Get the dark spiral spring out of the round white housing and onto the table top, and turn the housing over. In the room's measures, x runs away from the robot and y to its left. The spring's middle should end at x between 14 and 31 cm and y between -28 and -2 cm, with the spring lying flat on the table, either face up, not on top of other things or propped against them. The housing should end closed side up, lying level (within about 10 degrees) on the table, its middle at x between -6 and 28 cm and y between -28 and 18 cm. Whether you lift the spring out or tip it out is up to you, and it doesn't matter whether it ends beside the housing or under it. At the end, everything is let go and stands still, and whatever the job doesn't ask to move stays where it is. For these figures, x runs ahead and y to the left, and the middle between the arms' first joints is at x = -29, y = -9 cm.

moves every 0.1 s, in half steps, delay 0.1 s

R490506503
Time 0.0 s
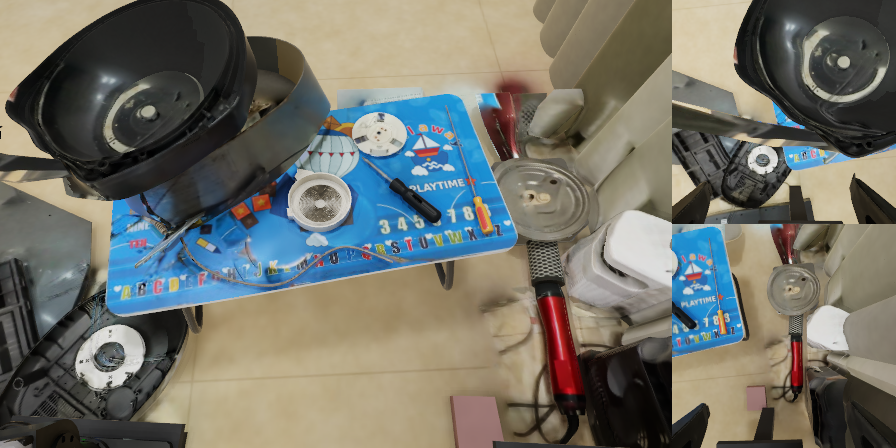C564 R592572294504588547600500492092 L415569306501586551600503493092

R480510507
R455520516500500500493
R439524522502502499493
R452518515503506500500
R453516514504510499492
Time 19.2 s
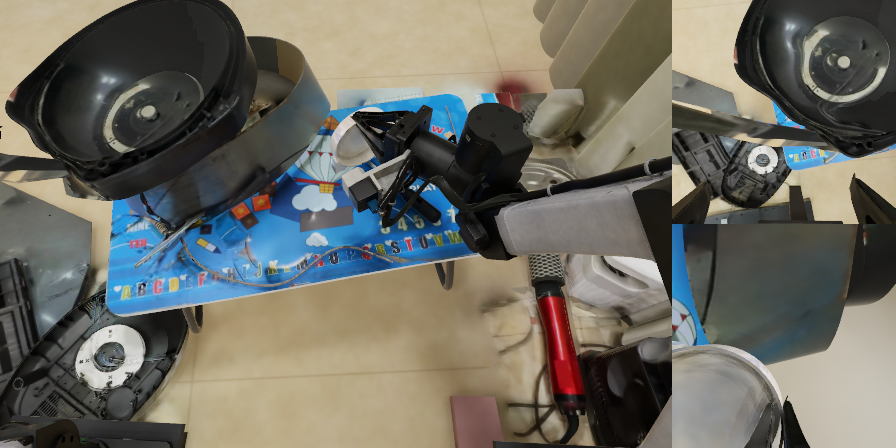C564 R503612346418509556493400505006 L415569306501586551600503493092

R453496470498478511500
R462488478504486509500
R463492480503488508500
R467494482504490505500
R473490487505492506500
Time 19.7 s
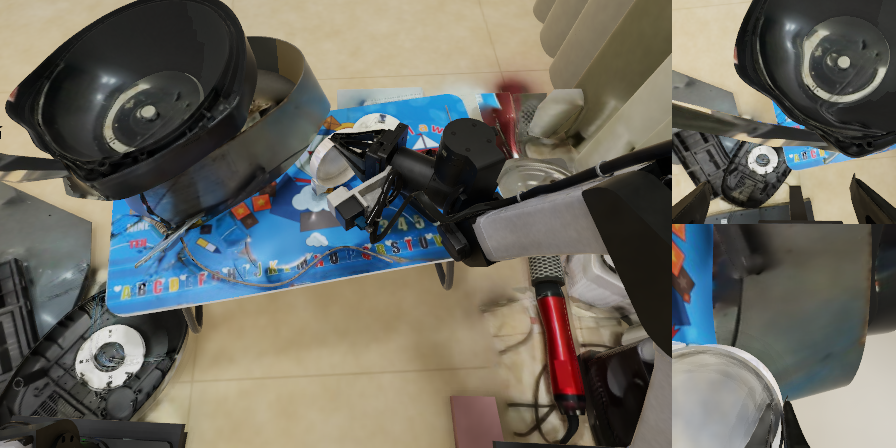C564 R497617342414509550495401509006 L415569306501586551600503493092

R479488491506494505500
R480488492506496505500
R483488493506496505500
R484488495505496506500
R486492495504496505500
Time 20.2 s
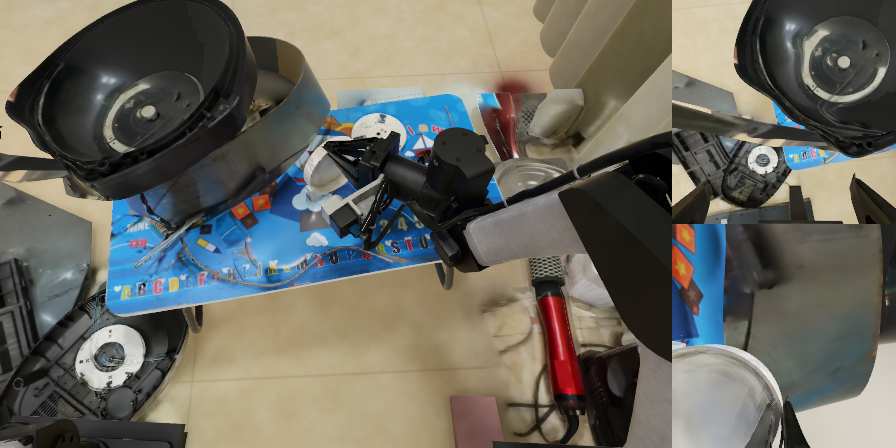C564 R495618341413507548496400507006 L415569306501586551600503493092

R489492495
R489492495
R490492493
R490490493
R490492493
R490490493
R490492493
R490492493
R490490493
R490492493
R490490493
R490490493
R490492493
R491496491
R491502491
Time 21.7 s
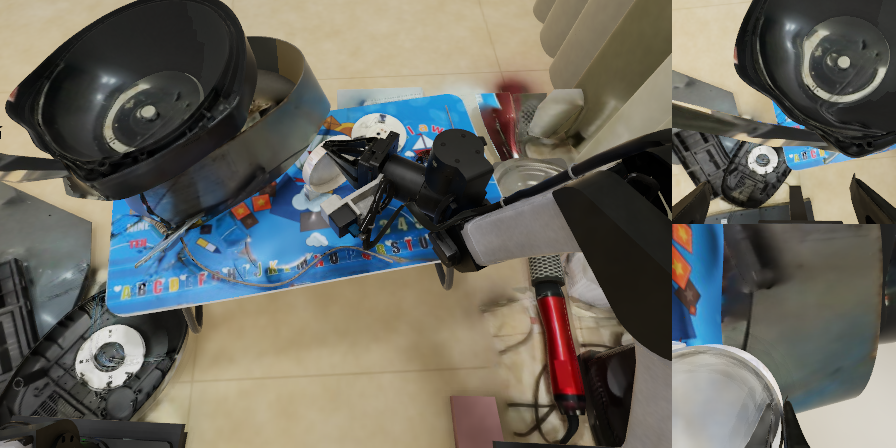C564 R495618341413506548497400507006 L415569306501586551600503493092

R495512486
R499522481
R507526468497496500514
R514530458493496497500
R521528448491496494500
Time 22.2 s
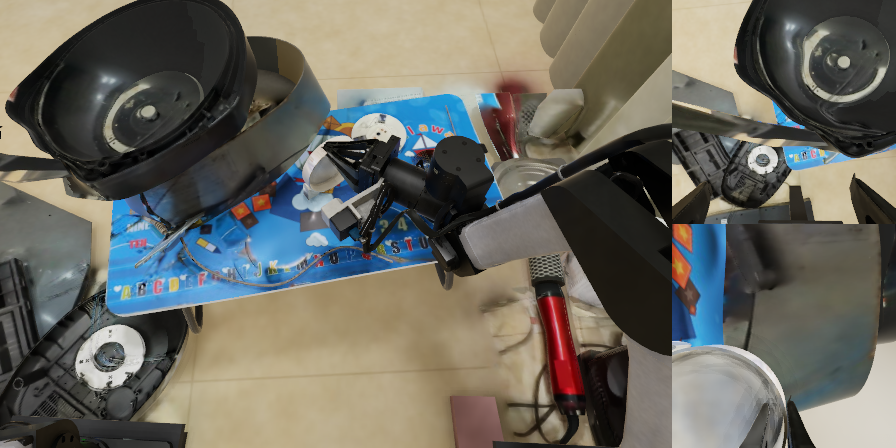C564 R496620340413504549498400504018 L414569306501586551600503493092

R526522444488496494495
R531522438487498492500
R535522435484496492500
R534524438482496489510
R531520440482496489510
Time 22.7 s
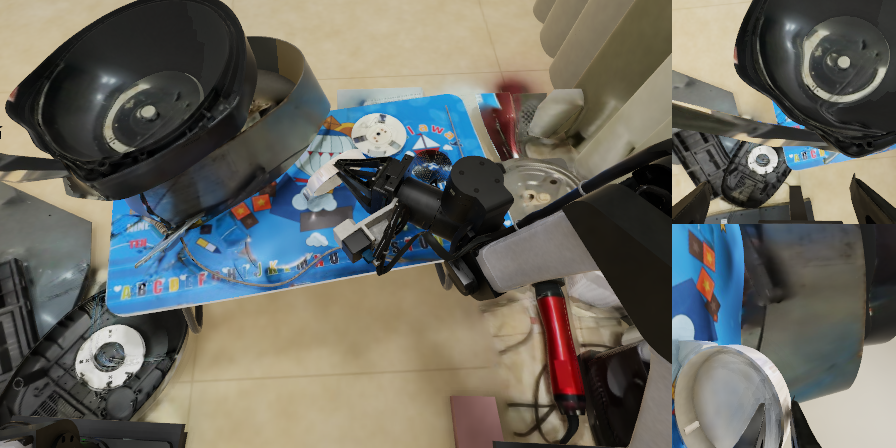C564 R500621331413509549495401509019 L414569306501586551600503493092

R526522451481496487511
R522520459479496485506
R516514471482496486500
R509496481486496488500
R505486489494496492500
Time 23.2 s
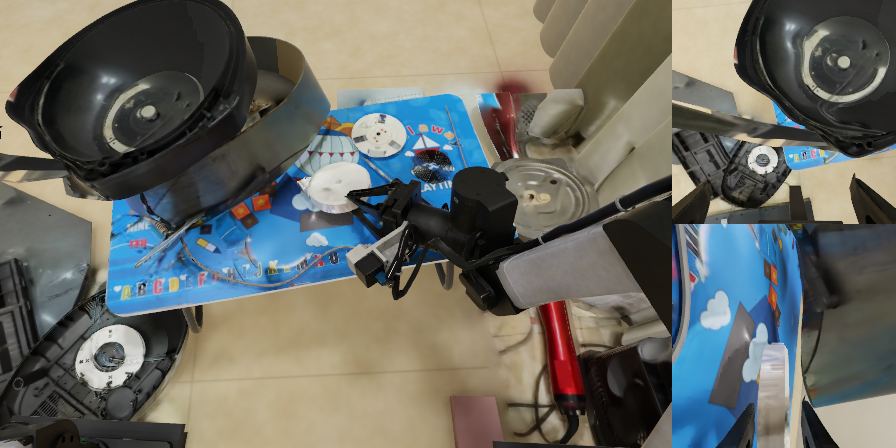C564 R505634324416532543481407533030 L414569306501586551600503493092

R500478497498496494500
R496472505498496494500
R495466511499498496500
R495460514
R495466511504498499500
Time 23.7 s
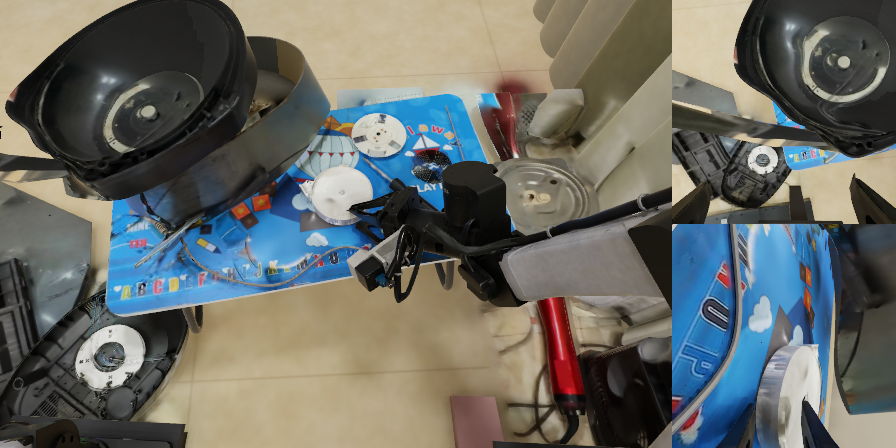C564 R505639322418543538474413543030 L414569306501586551600503493092

R494472509500498497500
R496476508500498497500
R497478507502498496500
R499482506500498497500
R501482504
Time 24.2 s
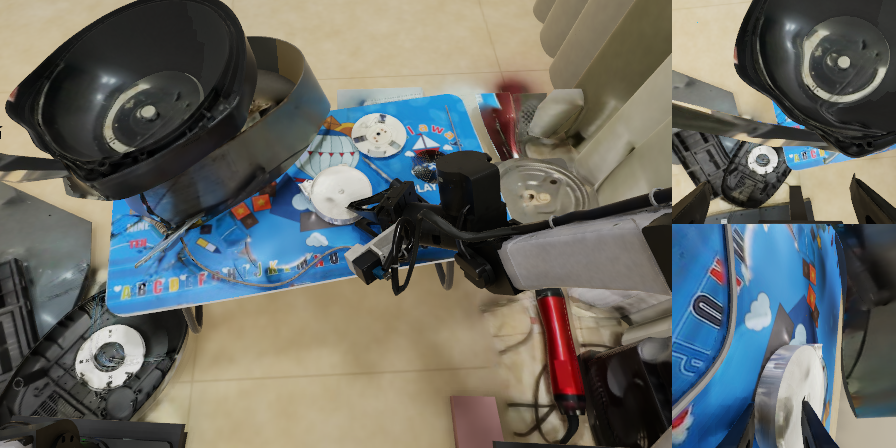C564 R505639323420548535471417547030 L414569306501586551600503493092

R500482503
R498482501
R498482501
R501482502
R501482502
R501482502
R498482501
R498482501
R500482500
R501482502
R501482502
R498482501
R502482496503500500500
R506482491500500497500
R513480481496500495500
R520478473493500493500
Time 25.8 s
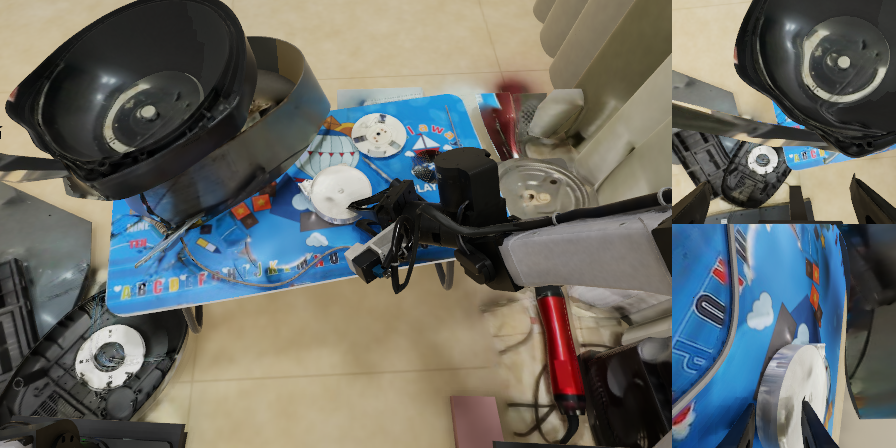C564 R506639322421551534469419549030 L414569306501586551600503493092

R524464468489506495500
R524450465487512499500
R520430470486522505505
R518420474481532509505
R516414478477538512512
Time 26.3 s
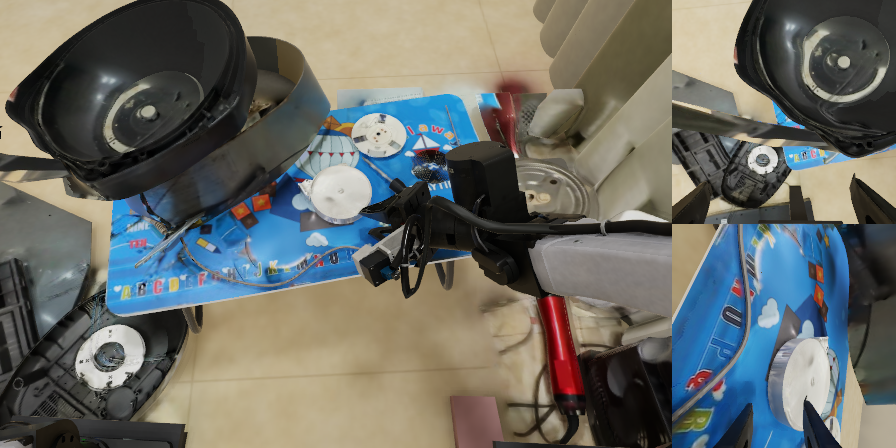C564 R511631317427558535470426561034 L414569306501586551600503493092

R511414477475540513510
R507412483476542515517
R505404489477542516513
R500394497482542516516
R498390501486540518511
